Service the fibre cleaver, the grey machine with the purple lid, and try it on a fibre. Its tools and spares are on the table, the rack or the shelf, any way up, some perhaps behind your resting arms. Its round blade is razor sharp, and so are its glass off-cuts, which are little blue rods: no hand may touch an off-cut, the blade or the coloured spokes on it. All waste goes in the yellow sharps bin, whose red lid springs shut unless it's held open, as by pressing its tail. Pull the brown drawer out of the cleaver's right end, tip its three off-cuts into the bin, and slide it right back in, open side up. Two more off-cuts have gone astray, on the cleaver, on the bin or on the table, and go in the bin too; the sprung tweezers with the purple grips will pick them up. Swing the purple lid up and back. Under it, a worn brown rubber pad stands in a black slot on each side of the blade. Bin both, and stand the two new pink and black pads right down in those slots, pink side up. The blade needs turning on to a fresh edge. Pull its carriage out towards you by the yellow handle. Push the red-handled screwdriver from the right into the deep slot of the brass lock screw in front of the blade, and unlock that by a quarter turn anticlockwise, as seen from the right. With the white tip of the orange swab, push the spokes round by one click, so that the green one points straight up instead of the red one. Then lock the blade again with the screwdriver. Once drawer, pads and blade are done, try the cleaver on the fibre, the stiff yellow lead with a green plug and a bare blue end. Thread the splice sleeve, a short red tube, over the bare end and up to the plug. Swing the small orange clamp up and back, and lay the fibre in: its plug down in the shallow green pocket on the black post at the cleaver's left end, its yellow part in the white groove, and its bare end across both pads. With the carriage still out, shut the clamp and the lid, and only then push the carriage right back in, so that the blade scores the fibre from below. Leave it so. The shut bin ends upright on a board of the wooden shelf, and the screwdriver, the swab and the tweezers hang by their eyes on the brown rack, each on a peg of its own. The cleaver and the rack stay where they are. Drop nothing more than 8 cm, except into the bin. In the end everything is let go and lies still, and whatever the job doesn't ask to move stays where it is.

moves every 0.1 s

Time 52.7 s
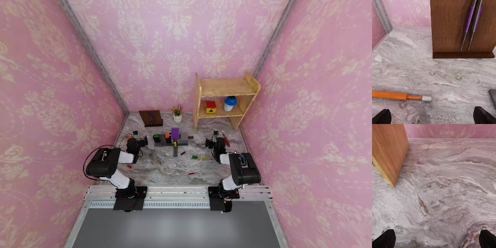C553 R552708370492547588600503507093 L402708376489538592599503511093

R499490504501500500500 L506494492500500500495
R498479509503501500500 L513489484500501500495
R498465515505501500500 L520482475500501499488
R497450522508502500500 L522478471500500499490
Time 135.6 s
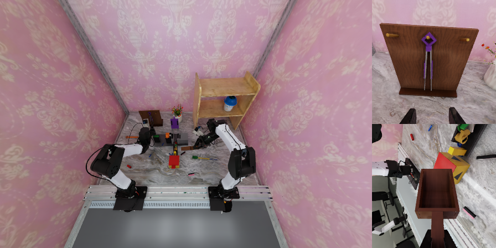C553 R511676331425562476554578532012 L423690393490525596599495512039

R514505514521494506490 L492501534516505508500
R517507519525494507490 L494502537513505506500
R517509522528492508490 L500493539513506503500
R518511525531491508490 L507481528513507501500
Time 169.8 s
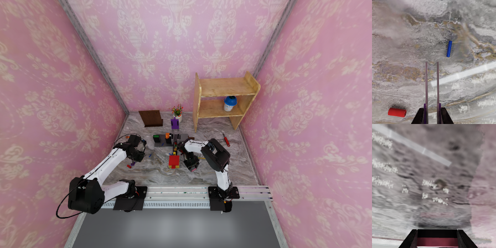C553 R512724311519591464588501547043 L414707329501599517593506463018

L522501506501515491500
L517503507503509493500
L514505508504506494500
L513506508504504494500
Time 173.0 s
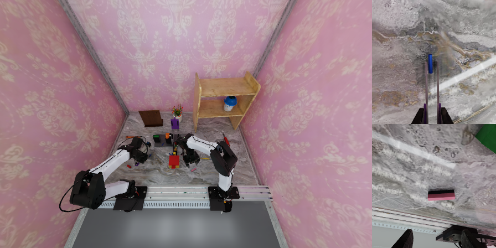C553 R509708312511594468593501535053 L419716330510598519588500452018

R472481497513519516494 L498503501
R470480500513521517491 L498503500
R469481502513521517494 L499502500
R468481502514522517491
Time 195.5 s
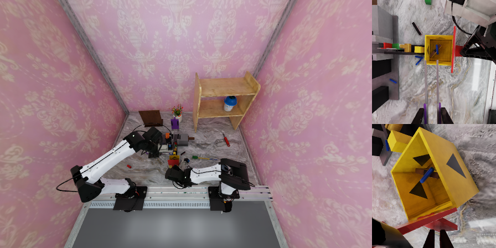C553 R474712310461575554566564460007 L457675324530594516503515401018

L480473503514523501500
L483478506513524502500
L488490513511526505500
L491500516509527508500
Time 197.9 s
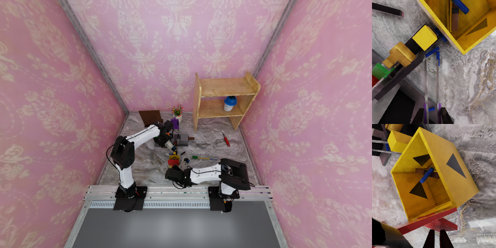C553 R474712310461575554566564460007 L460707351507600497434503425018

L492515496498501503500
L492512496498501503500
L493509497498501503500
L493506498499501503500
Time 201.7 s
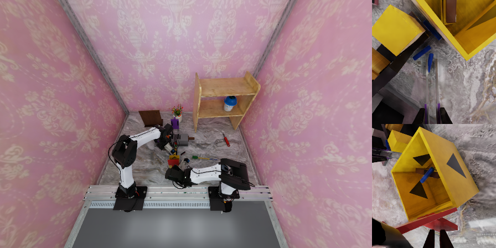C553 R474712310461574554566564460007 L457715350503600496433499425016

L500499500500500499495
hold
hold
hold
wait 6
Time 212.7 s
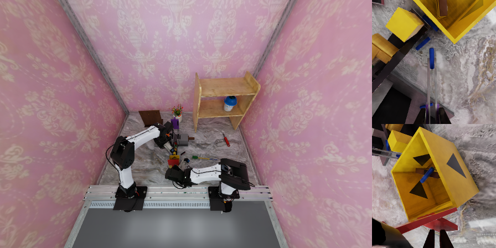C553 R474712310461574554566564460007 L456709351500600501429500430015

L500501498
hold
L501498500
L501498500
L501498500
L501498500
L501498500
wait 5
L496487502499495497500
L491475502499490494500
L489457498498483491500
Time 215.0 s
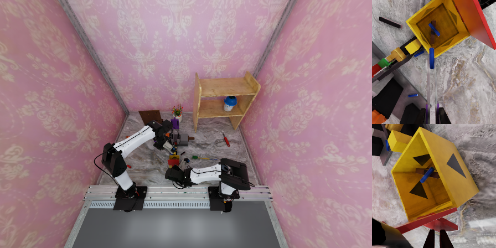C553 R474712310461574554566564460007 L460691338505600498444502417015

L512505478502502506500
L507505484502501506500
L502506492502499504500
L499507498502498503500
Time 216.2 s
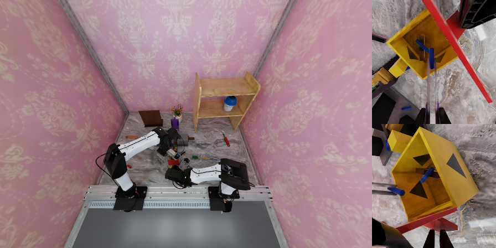C553 R474712310461574554566564460007 L463697332499600499442499418015

hold
hold
L500500501501500501504
L500500500
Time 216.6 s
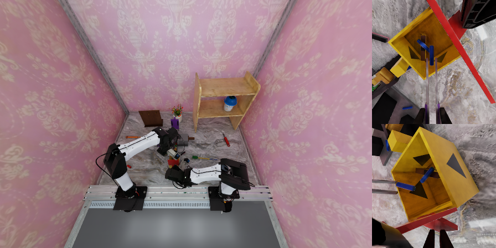C553 R474712310461574554566564460007 L463697333499600500442499418017

hold
hold
hold
hold
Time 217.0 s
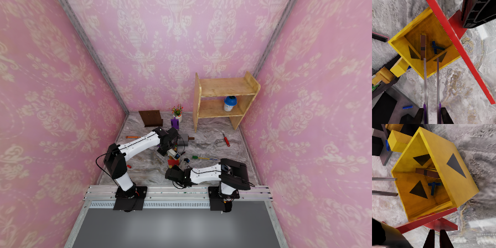C553 R474712310461574554566564460007 L463697333499600500442500418019

hold
hold
hold
hold
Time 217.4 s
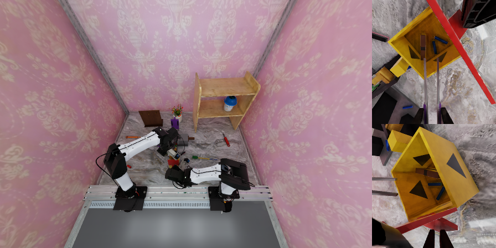C553 R474712310461574554566564460007 L463697333499600500442500418019

hold
hold
hold
hold
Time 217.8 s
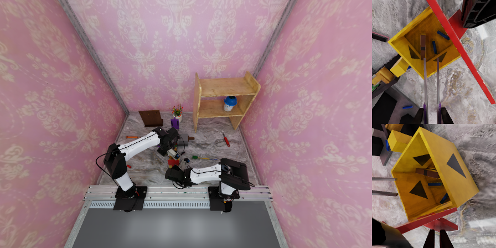C553 R474712310461574554566564460007 L463697333499600500442500418019

hold
hold
L497486501500497500500
L494471502499495500500
L494470503500495500500
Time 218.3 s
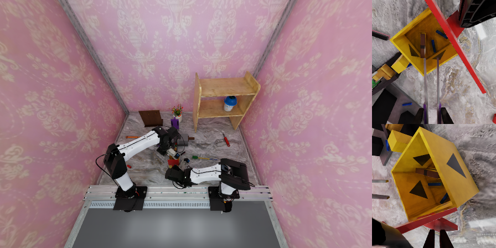C553 R474712310461574554566564460007 L463693333499600500444500417019

L495479504500488497500
L492493504499481496500
L489497506499476495500
L490497507501474494500
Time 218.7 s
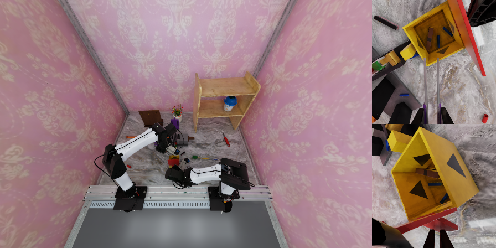C553 R474712310461574554566564460007 L461691334500600500457500410019

L492498509502474494500
L493498510503474494500
R498486499499499502500 L494500512503473493500
R496473498498499503500 L493500512503471493500
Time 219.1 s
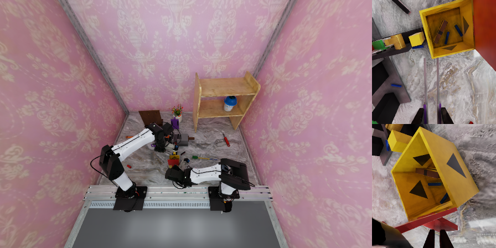C553 R474712310461575554566563460007 L458691336502600502481503402019

R497467497498498502500 L493501513503471492500
R499466497 L494501514504470492500
R506467498498497496500 L494502514504470491500
R512466499498495491500 L495502515504470491500
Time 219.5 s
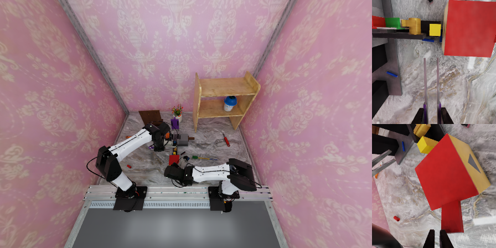C553 R473701311459574554565565460007 L454693339505600505509505401019

R510472502496490485521 L495502516504470491500
R508479504494486482521 L495502516504470492500
R508491506493483478523 L495504516505471492500
R507501504492481476512 L494504516505471492500
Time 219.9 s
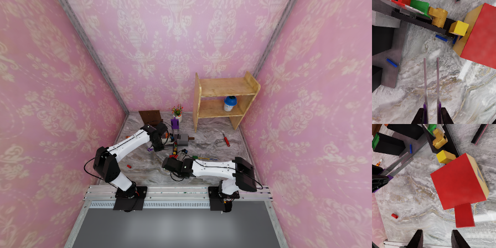C553 R473692315465580548576555465035 L452695341507599508536505407019

R507507504491481476516 L493505517505470492500
R506508503491482477510 L493505519506470492500
R506508504491482478514 L493506519506470492500
R505509504492482478510 L493506519506470493500
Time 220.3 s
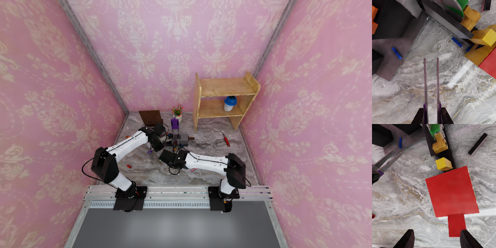C553 R473694319477589538590535474054 L449699343508599511560504420019

R506510504491481477516 L493506520507470493500
R507511504491481477511 L492506521507469493500
R508514504490481477523 L491508521507469493500
R509517503490482478518 L490508521507469494500
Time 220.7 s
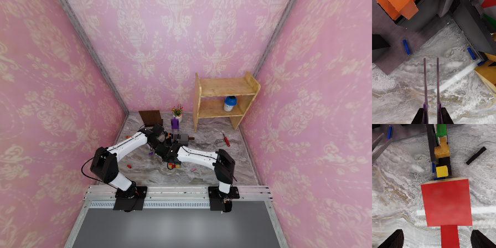C553 R473697323490595530598514487079 L447703346509599514580502440019

R509523501491485482518 L490509522508469494500
R509527499493489487509 L490510522508470494500
R507520497494492492505 L493506519507477495500
R505512496496495495500 L495509517507484496500
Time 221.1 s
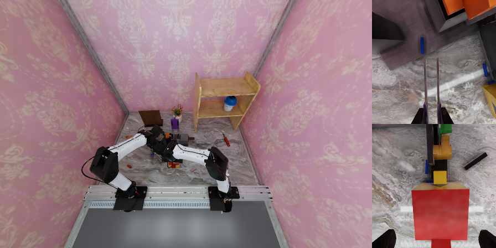C553 R474703324498597525600502497092 L444707348508598519592500462019

R505508495496497497500 L497511515506490497500
R504506495496499498500 L497515513505492498500
R504506495496499498500 L497515513505494499500
R504506495496500498500 L498514513505495499500
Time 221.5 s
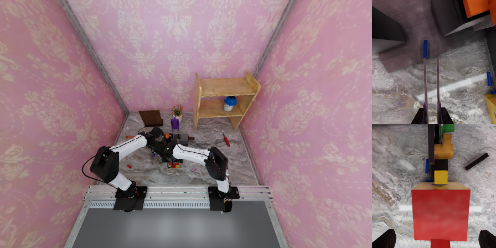C553 R474703324498597524600502498092 L444710349509597521595499468019

R504506496497500498500 L497511512504496500500
R504505496498500498500 L497510511504497500500
R503503497 L497510511504497500500
R502501499 L497512510503497500500
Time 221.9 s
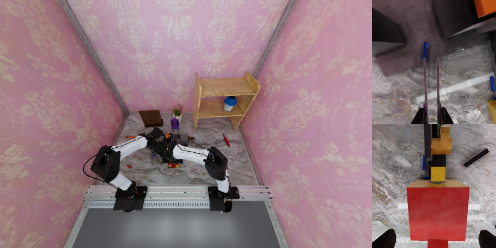C553 R475704323500597522600501499092 L444713350509597522595498469019

L496513509503498501500
L496510509503498501500
L496507509503498501500
L497504509503498501500
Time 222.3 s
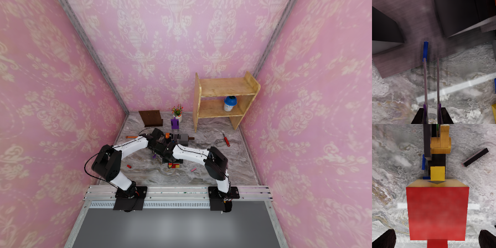C553 R475704323500598522600500499092 L444715350509597522595498469019

L497504509503498501500
L497504509503498500500
L497504509503498500500
L497503507
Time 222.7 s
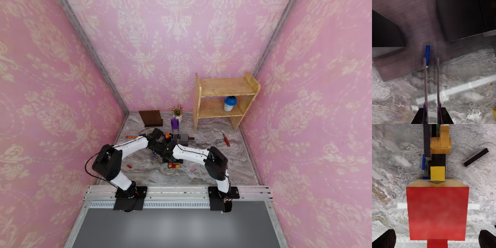C553 R475704323500598522600500499092 L444716351509597524595499470019

L497502504
L499501502
hold
hold
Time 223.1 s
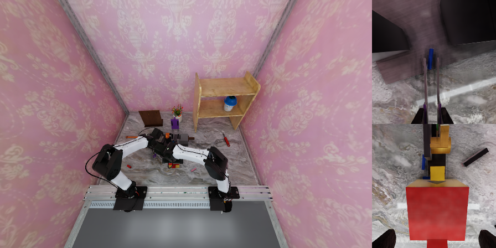C553 R475704323500598522600500499092 L444716352508596525596499471019

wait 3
R499507504 L499501500500502500500
R497514508501499502500 L499503500
R497521509 L499504501500504500500
R495524508 L500505501500504500500
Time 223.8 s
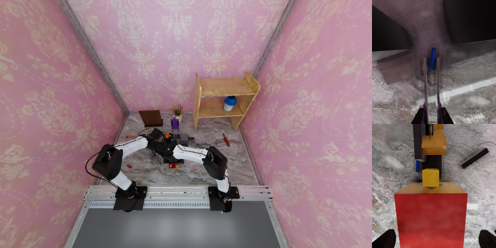C553 R477709324502598522600499498092 L443717352508597525596500471019

R492515505501500503500 L502503501500504500500
R491513504501500503500 L502503500500504499500
R492511503501500503500 L502503500500504499500
R494513502 L501503500500504499500
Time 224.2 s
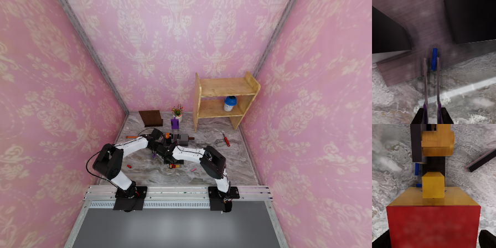C553 R476714325501598522600499499092 L442718352508597525595500469019

R495510502 L502502500499503499500
R495508501 L502501500
R496507501 L503501499
R497508501 L503500499
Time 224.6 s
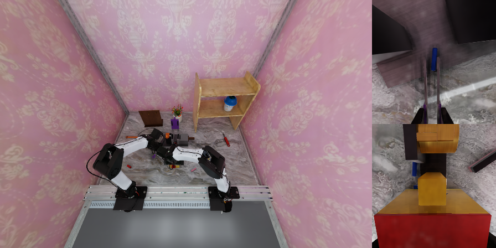C553 R477717325501598522600499499092 L442718352508597525595501469019

R498509501500500501500 L503499500
R497508501 L503499500
R496506501 L502499500
R497504501
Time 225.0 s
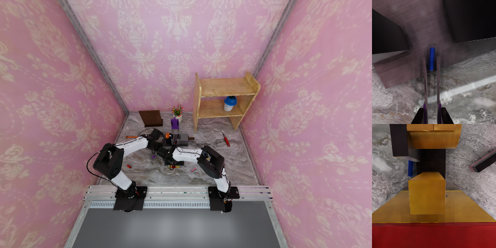C553 R477720324502598522600499498092 L442719352509597524594500467019

R496501501
R496500501
R496500501
R497500501
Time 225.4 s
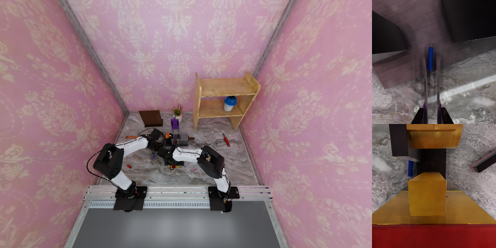C553 R477720325501598522600499498092 L443719352509597524594499467019

R497500501
R498500500
hold
hold
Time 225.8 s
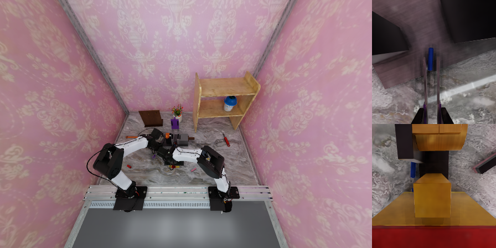C553 R476720325500598522600500498092 L443718352509597524594499467019

hold
hold
R500500500500500499476 L500500500501500500493
R500500500500500499476 L500500500501500500493
R500500500500500500487
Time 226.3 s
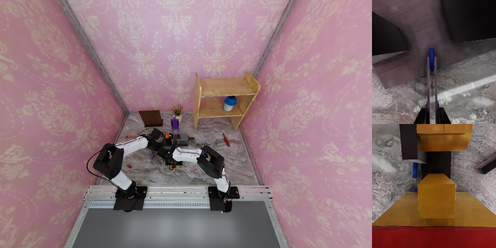C553 R476720325500598522600501499076 L443718352509597524594499467015

R500500500500500499493
R500500500500500499493
R500500500500500499493
hold
hold
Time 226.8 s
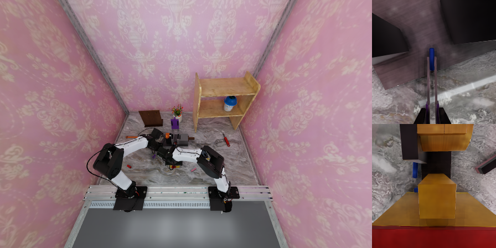C553 R476720325500598522600500499076 L443718353509597524594499467015

hold
hold
hold
hold
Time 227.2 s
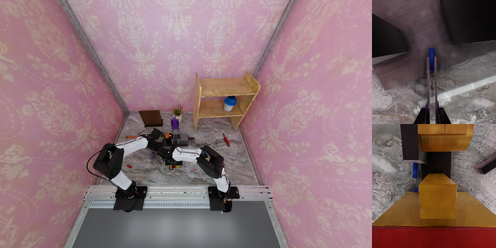C553 R476720325500598522600500499076 L443719353509596525594499467014

hold
R501489493501501501490 L500484499
R502477486 L501469500501500500500
R510478481501501503490 L502462502502500499500
R516478476502501505490 L504459507504500498500
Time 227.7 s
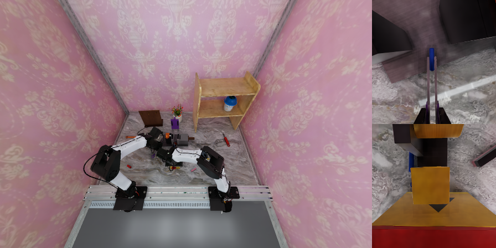C553 R478720322502598521600498498076 L443712353510596526594499467014

R523480474502500506490 L502472505503500499500
R522481477503501507490 L500486501
R510481486503501508490 L500494499
R503484491504501509490 L499502499498500501500
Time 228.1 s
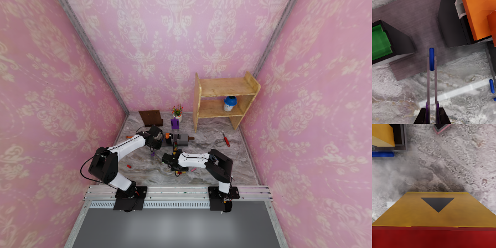C553 R488719314505598520600495498076 L443708353510596527594499467014

R499487494504500510490 L499507498497500501500
R498488494504500509490 L499510499497500501500
R497491496503500507490 L500510499
R495494498502500505490 L500509498
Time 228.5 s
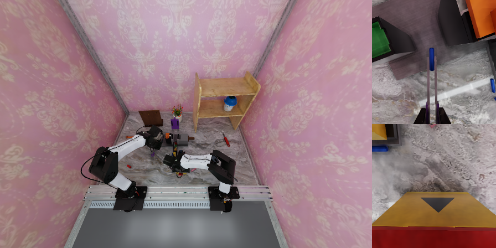C553 R489720313503598521600498497076 L443709353510596526594499467014

R496496498502499505490 L500508499
R497499498501499504490 L500507499
R499502497501499503490 L500507499
R499502497 L500507499
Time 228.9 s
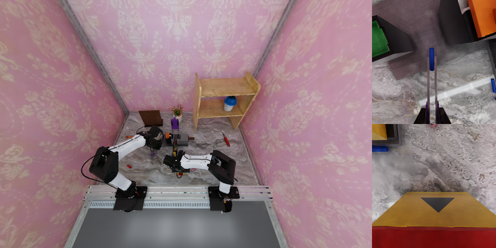C553 R489720313502598521600498497076 L443710353510596525594499467014

R499502497 L500506499
R499502497 L500504499
R500502499
R501502501500499502490
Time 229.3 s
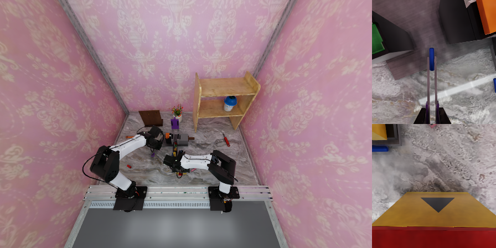C553 R489720313502598521600498497076 L443711352509597524594499467014

R501502501
R501502500
R500502499
R500502499
R500502499
R500502499
R500502499
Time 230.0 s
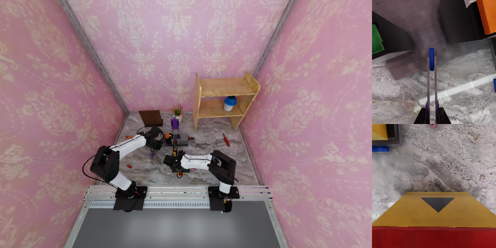C553 R489720313502598522600499498076 L443711352509597524594499467014

R500502499
R500502499
R500502499
R500502499
R500502499
R500502499
R500502499500499501518
R500502499500499501518
R500501500500499501513
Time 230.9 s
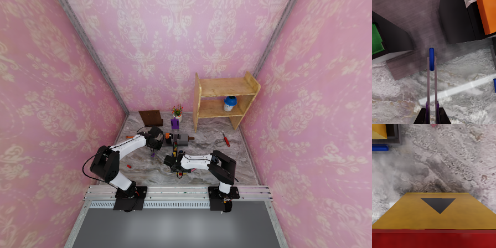C553 R489720313501598522600499498092 L443711352509597524594499467014

hold
R499498500
hold
R501479501501500501500
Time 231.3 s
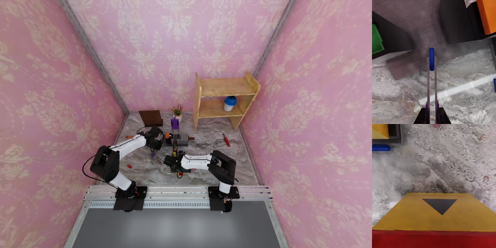C553 R489721313501598522600499499092 L443711352509597524594499467014

R502460502502501501500
R499444501504503504500
R494434500505505508500
R497447495507508512484
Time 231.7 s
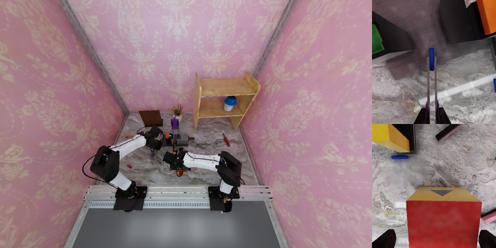C553 R487707314496597525600505497089 L443711352509597524594499467014

R502463490509510514484
R505474485510511515477
R504478486510511516486
R500479489511512518478
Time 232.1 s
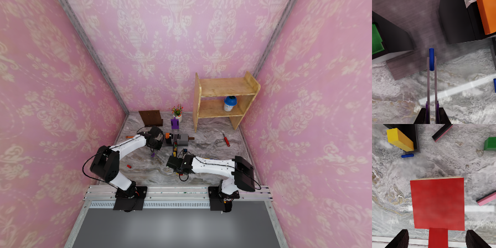C553 R490700308486594532598518491060 L443711352509597524594499467014

R497479491511512519485
R496480491512513521478
R495480492513514522486
R495482493513515523478
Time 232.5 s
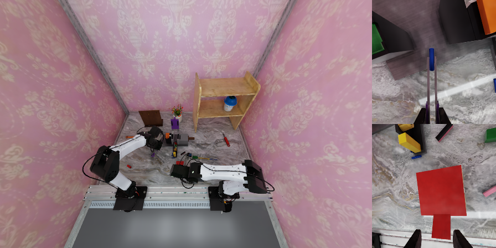C553 R490697303475587542593534486033 L443711352509597524594499467014

R494483494514516524485
R495486495514517525480
R494489494514517526487
R494492499511515522492
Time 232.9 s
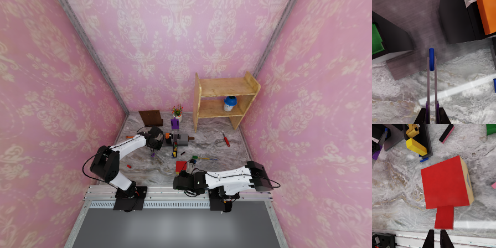C553 R490698298466576555584551482007 L443711352509597524594499467014

R493493503508512517500
R492493506505509513500
R492495504504506510500
R494499501504504507500
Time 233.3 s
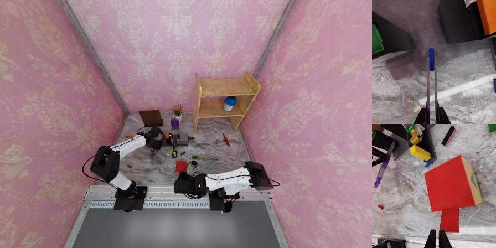C553 R489698299463570560577560478005 L443711352509597524594499467014

R495503500503503505500
R496502500503503505500
R496499501503502504500
R496496501503502504500
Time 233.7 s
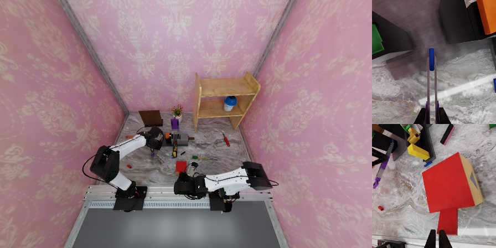C553 R489700299462569561576561477005 L443711352509597524594499467014

R496495500503501503500
R497495500503501503500
R498496500502501502500
R499496501502501502500
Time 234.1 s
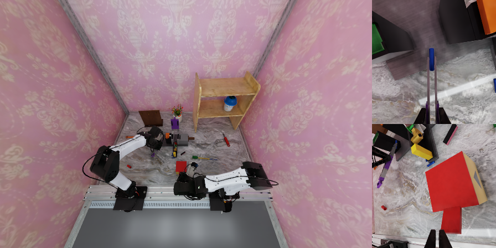C553 R488699299461568562574563478005 L443711352509597524594499467014

R500498501
hold
hold
hold
